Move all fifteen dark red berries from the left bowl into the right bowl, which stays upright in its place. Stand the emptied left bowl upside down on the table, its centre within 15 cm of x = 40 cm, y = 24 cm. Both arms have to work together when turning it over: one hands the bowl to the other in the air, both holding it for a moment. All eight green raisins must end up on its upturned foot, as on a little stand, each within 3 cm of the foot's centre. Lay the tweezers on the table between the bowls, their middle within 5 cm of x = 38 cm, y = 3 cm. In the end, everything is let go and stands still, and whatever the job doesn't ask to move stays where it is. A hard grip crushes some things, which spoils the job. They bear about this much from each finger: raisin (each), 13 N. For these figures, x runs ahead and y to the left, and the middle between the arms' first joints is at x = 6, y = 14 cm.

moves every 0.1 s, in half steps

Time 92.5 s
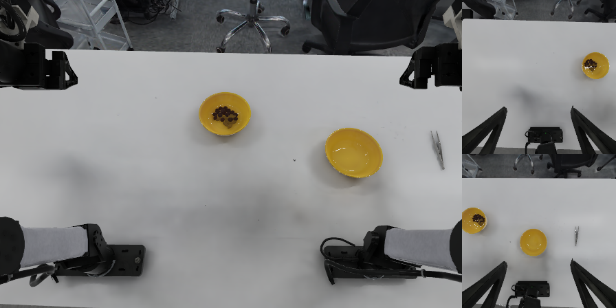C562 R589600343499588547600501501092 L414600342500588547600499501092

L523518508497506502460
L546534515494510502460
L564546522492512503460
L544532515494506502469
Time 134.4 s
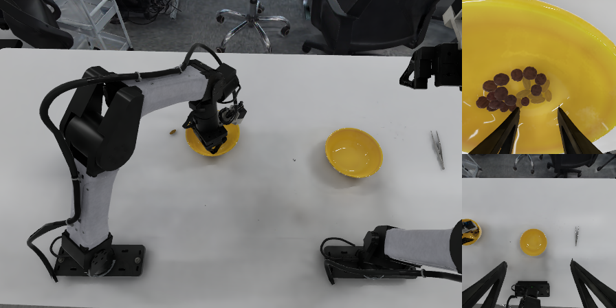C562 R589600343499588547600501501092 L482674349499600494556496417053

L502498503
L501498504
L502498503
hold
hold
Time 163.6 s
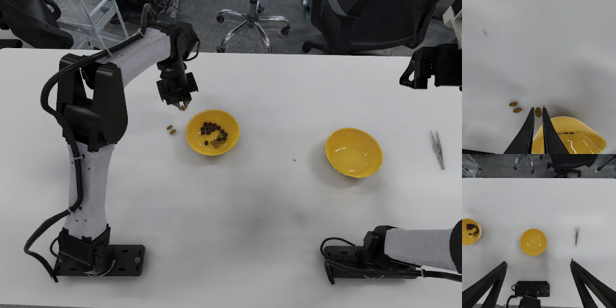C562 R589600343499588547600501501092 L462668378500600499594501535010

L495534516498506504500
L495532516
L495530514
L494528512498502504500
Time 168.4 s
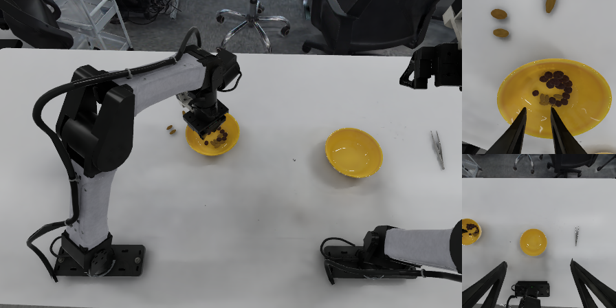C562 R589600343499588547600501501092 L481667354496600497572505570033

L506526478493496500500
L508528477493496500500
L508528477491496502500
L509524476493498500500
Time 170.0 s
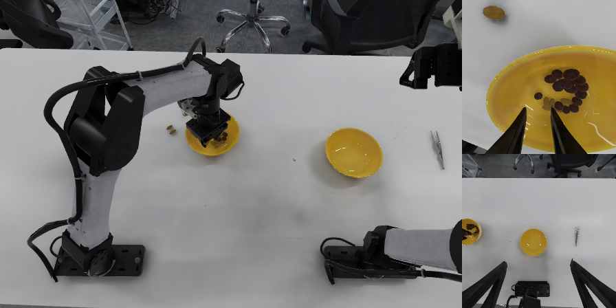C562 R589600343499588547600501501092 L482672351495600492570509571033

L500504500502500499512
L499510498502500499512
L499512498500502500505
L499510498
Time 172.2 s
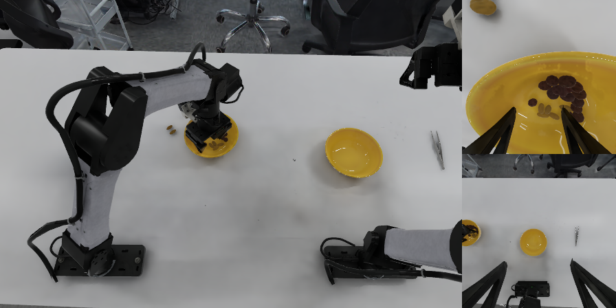C562 R589600343499588547600501501092 L482675351495600493570509571064

hold
hold
L501488502503500498500
L504476505505500496500
L508476507506500495471
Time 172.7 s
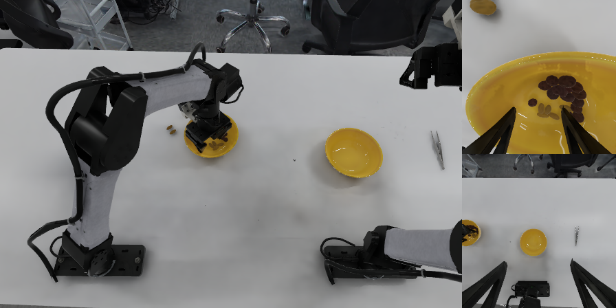C562 R589600343499588547600501501092 L482675351495600493570509571064

L514476512510500493471
L518478517510500490486
L516478515510500490500
L511476512508500491500
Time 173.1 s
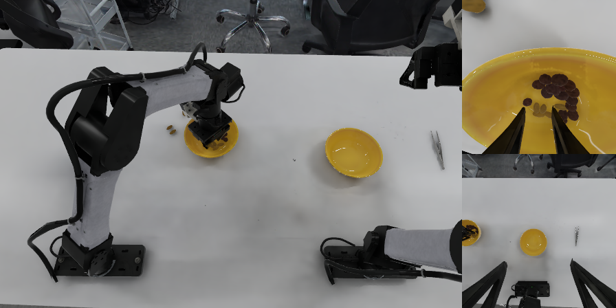C562 R589600343499588547600501501092 L484675352497600495571506570036

L508476507506500495500
L506476508506500495500
L506476508506500495500
L506476508506500495500
L506476508506500495500
L506476508506500495500
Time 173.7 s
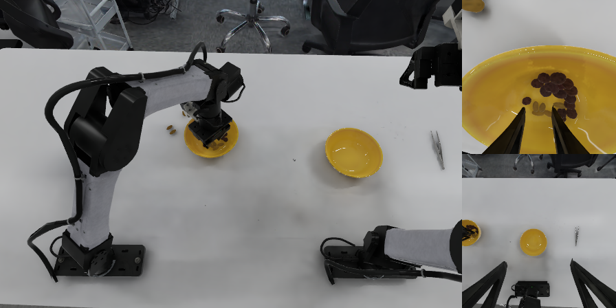C562 R589600343499588547600501501092 L484674352498600495571505570036

L505480506505500496500
L504490505
L502496503
hold
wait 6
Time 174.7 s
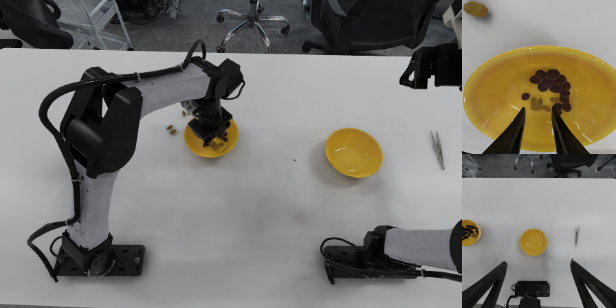C562 R589600343499588547600501501092 L485672353499600498571502570036

hold
hold
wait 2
L498502497500494500490
L498502494500488500490
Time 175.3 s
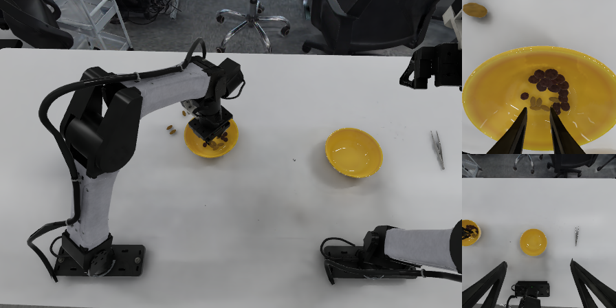C562 R589600343499588547600501501092 L485672353499600498571502571029

L496502491499482498495
L494502489499478498500
L493502488497482500500
L492506486497486502500
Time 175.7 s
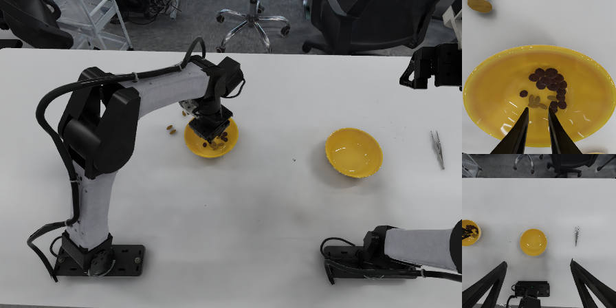C562 R589600343499588547600501501092 L485671353501600499566500575026

L492516486497490502500
L492524486495492504500
L489528486494494505500
L489532486494494505500
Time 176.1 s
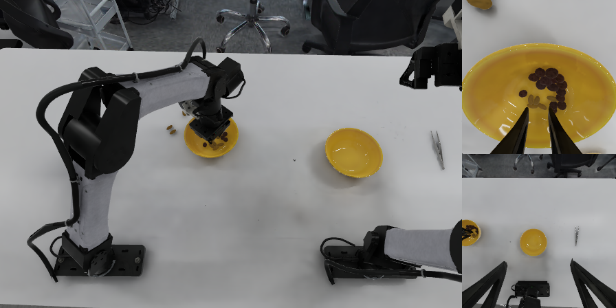C562 R589600343499588547600501501092 L486671354501600500565499576026

L489538486492496506500
L487544482490496507500
L487544482490496507500
L486544481489496508500
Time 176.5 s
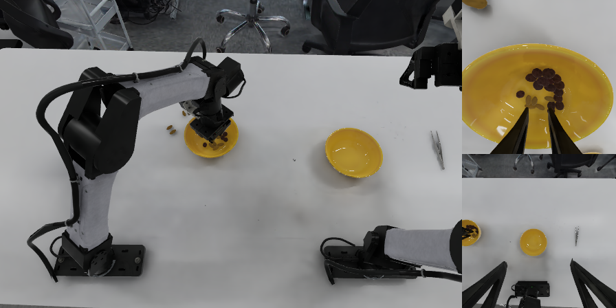C562 R589600343499588547600501501092 L486671354502600501564498576026

L484544479489496508500
L484544479489496508500
L484542479489496508500
L484542479489496508500
L488534484490496507500
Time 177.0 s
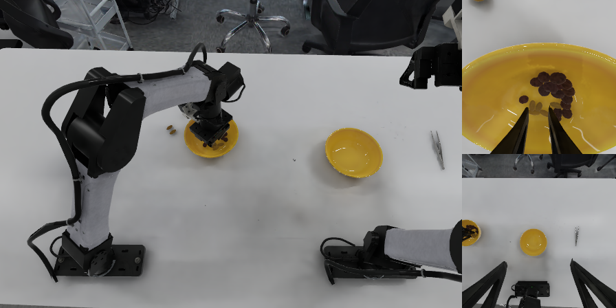C562 R589600343499588547600501501092 L485675352499600497564503577026

L493520490495496504500
L498506497
hold
hold
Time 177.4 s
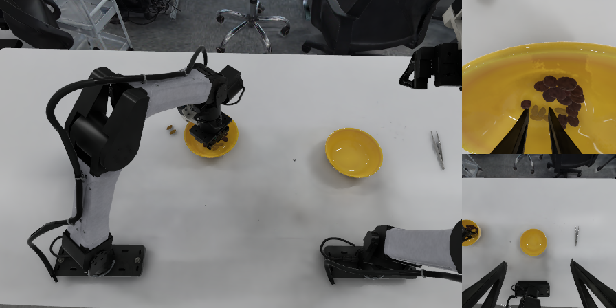C562 R589600343499588547600501501092 L484676352499600496563504578026

L499502498500500500491
L499502498500500500491
L496502495
L495502494
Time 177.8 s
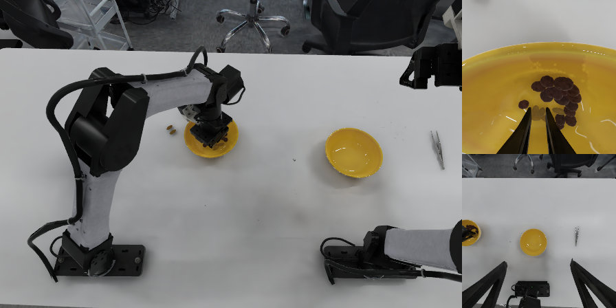C562 R589600343499588547600501501092 L485676352499600497563503578018

L496502495
L496502495
L501466502506500495500
L506432508514500489500
L512400516522500483500
L520368527530500477500
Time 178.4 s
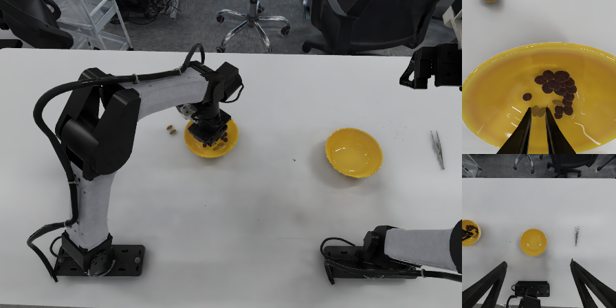C562 R589600343499588547600501501092 L485671352502600501563498578018

L518392524526502481500
L512430516516502488500
L507462512510502493500
L508470511508502494500
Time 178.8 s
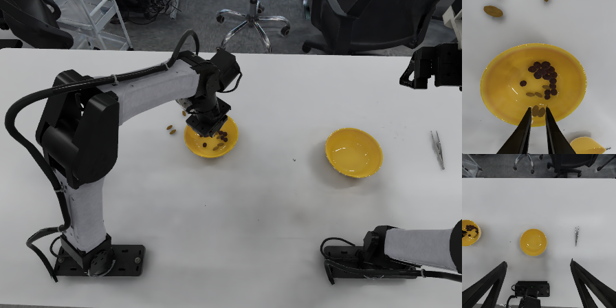C562 R589600343499588547600501501092 L486663354507600507562490578018

L507470510506502495500
L506470508506502495500
L508470511508502494500
L508470511508500494500
L507476510506500495500
L506486508
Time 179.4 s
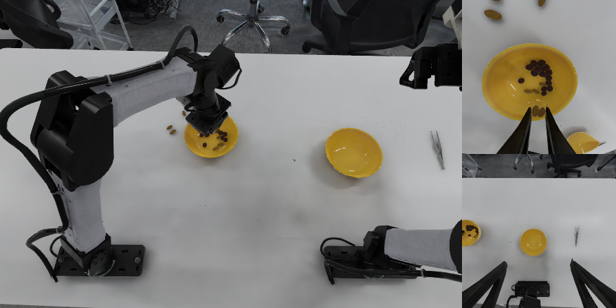C562 R589600343499588547600501501092 L487660355509599510562487577018

L504494505
hold
hold
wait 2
L470502500500510503500
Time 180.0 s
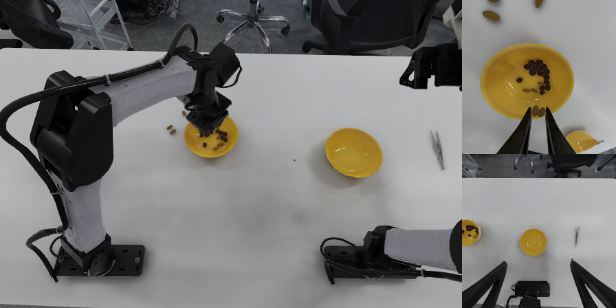C562 R589600343499588547600501501092 L487659355510599510562486577018

L439500498499518506500
L415502493499526508500
L398506494498528511500
L397514489498532514500
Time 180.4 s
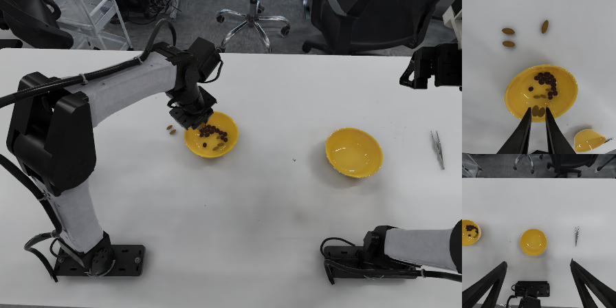C562 R589600343499588547600501501092 L476657356509599511570486570018

L400516487498534514500
L400518487497536512500
L399520488497536512500
L414522489497534512500
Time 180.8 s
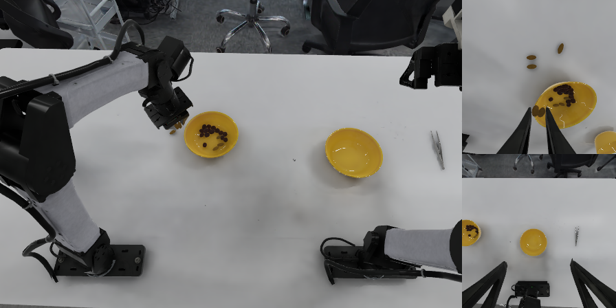C562 R589600343499588547600501501092 L461657355505599510580490559018

L428538487494530512500
L433552487491528512500
L443568487487522512500
L456572488486516511500
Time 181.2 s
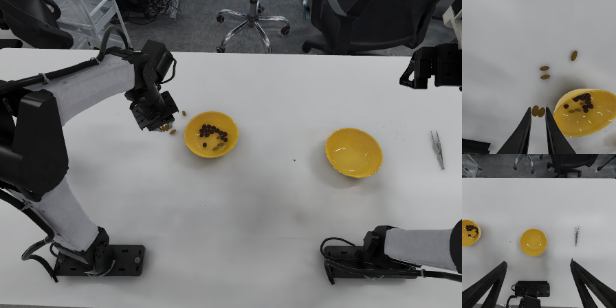C562 R589600343499588547600501501092 L453661355504600509587492549018

L469574485483512510500
L473578480480508510500
L477572482482504509500
L480564483484502509500
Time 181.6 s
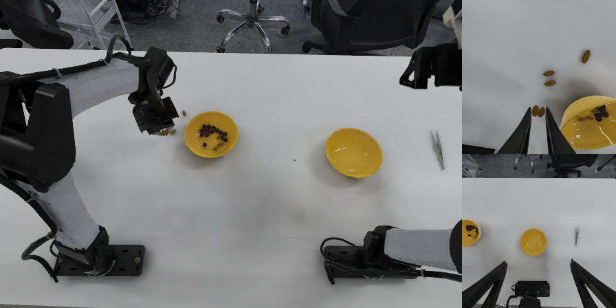C562 R589600343499588547600501501092 L452667355502600504589496545018

L481560482486500508500
L481556482486498508500
L480556480486498508500
L480556480486498508500
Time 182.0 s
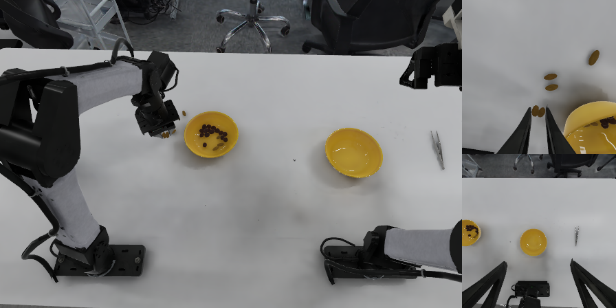C562 R589600343499588547600501501092 L452670355501600503589498545018

L480556480486498508500
L480550480486498508500
L480544480488498507500
L481538482489498506500
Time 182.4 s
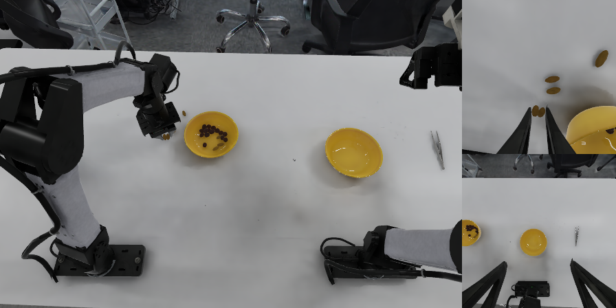C562 R589600343499588547600501501092 L452672355501600501589499545018

L481538482489498506500
L481538482489498506500
L481538482489498506500
L484530482489500506500
L490516490495500504500
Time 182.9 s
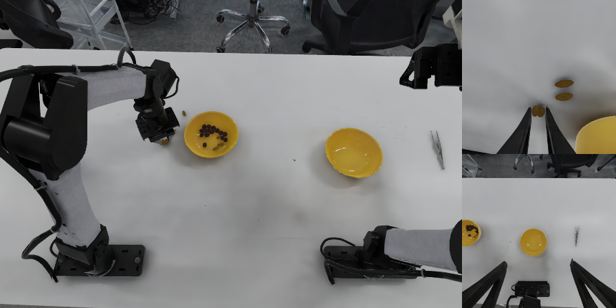C562 R589600343499588547600501501092 L450676353499600497589502546018

L495506496
L496502498
hold
hold
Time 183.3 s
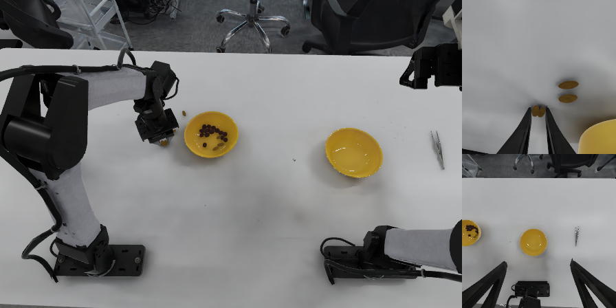C562 R589600343499588547600501501092 L449677353498600496589503546018

hold
hold
L500500500500500500506
L501500502500500500506
hold
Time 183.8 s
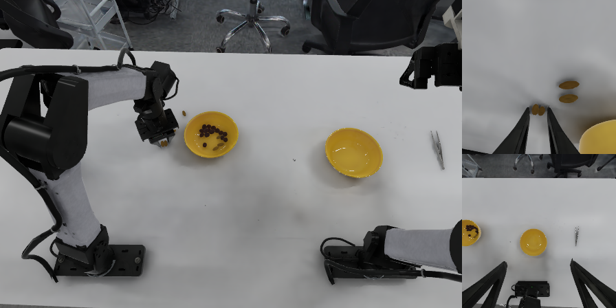C562 R589600343499588547600501501092 L449677353498600496589503546023

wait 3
L503462510512500496500
L507424520525500494500
L510392527534502489500
L514374529540504487500
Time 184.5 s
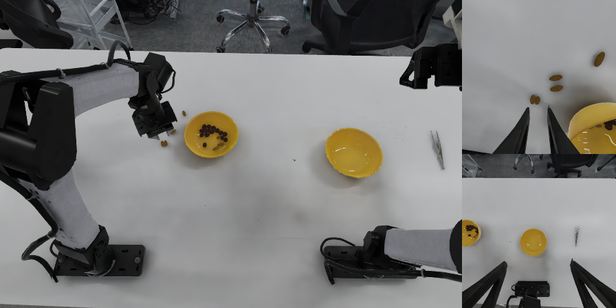C562 R589600343499588547600501501092 L450670355501600504589498546023

L525404516528518491500
L535432504516530495500
L545458497509542498500
L558462497506550498500
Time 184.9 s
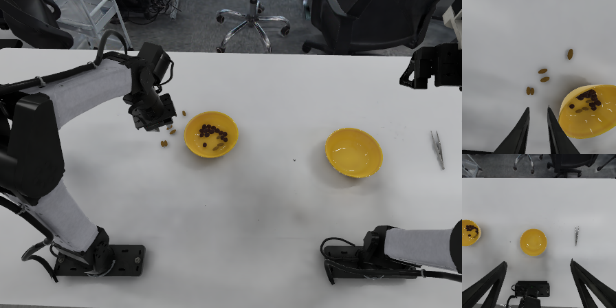C562 R589600343499588547600501501092 L452661356504599513593492536023

L562466499506556498500
L563472498505556496500
L562482493500558497500
L564488489499558498500
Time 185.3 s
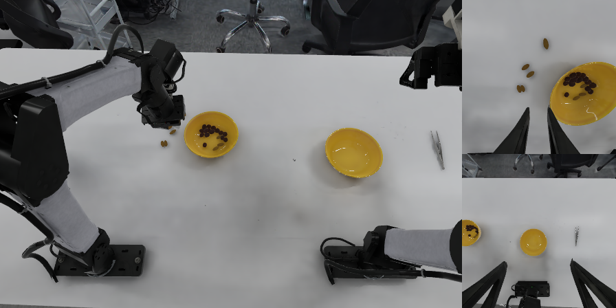C562 R589600343499588547600501501092 L459658355505599513599493511023

L566490491499558498500
L566488491499558498500
L566488491498558497500
L564490489498558497500
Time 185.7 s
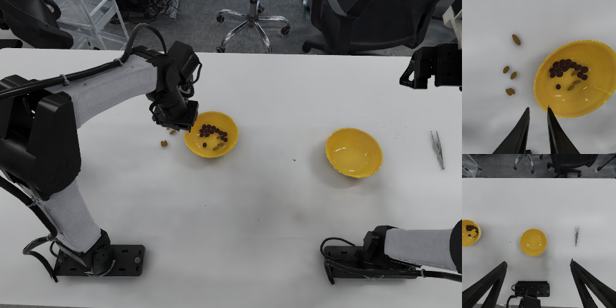C562 R589600343499588547600501501092 L467659353506599509598495483023

L564490489499558496500
L566490488499558496500
L566488488498558497500
L566490488498558497500
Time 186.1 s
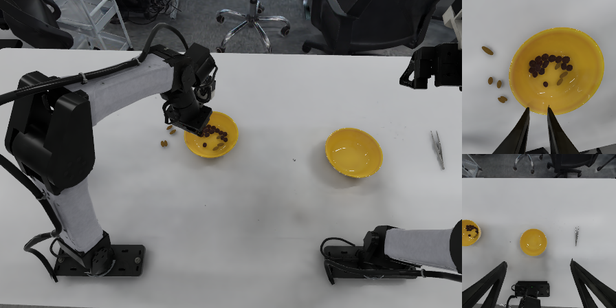C562 R589600343499588547600501501092 L475660351507600504589496454023

L564494489498556497500
L563496488498554497500
L558506487496552498500
L555514487493548498500
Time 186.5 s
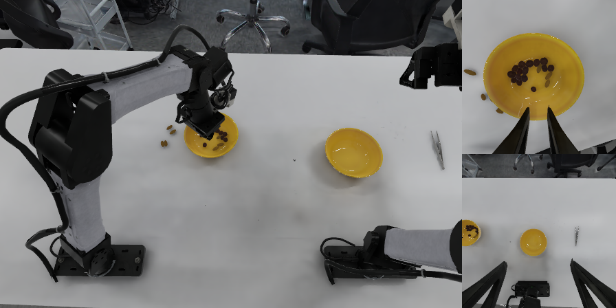C562 R589600343499588547600501501092 L482662349505600500574496433023

L544524489493536498500
L534524492493524498500
L525520494495516496500
L525512496496510495500
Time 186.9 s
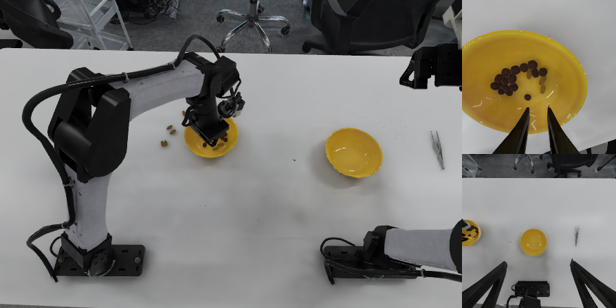C562 R589600343499588547600501501092 L484668348501600495566495425023

L526508498496508495500
L528508497498508494500
L528508497498506494500
L528508497498506494500
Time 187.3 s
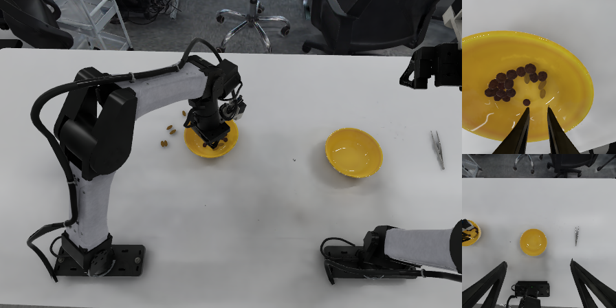C562 R589600343499588547600501501092 L484670348501600494565495424023

L525508496496506495500
L525504496498506494500
L526496498500504493500
L526490498501504492500
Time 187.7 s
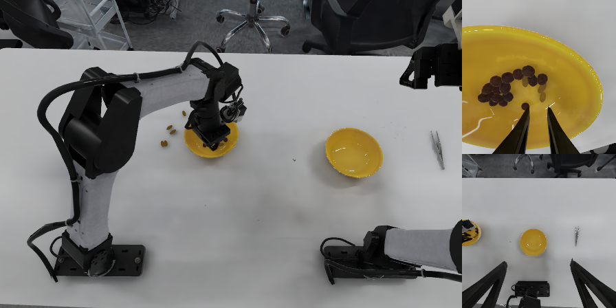C562 R589600343499588547600501501092 L484672348500600493564495424023

L526490498500504493500
L525490496500504493500
L525490496500504493500
L520492497500502493500
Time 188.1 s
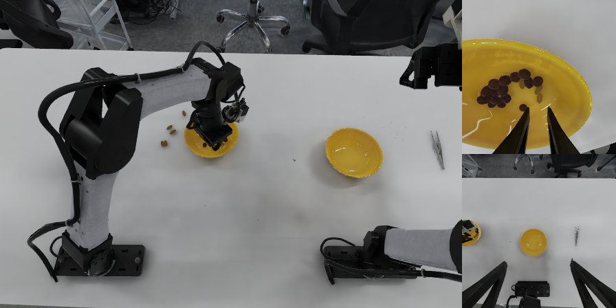C562 R589600343499588547600501501092 L486672347501600493564494423023

L512494499
L506496501
L504498502
L502498503
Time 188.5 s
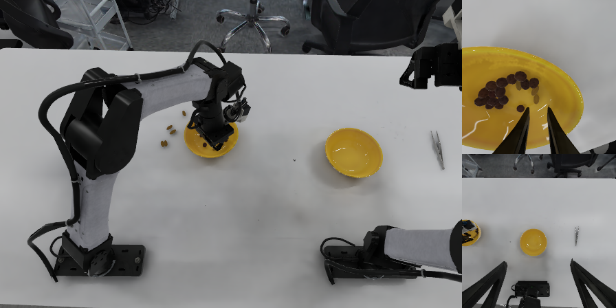C562 R589600343499588547600501501092 L487671347503600492563492423023

hold
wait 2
L498500504504508502493
L496500508508514501493
L495508506507512502500
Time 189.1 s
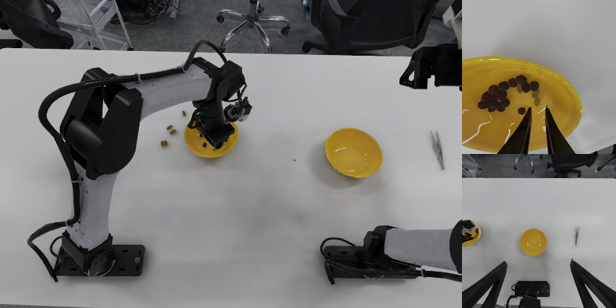C562 R589600343499588547600501501092 L488671348505600494561493421017

L492514499502508503500
L488518494498506507500
L486524491496504508500
L486530491496502508500
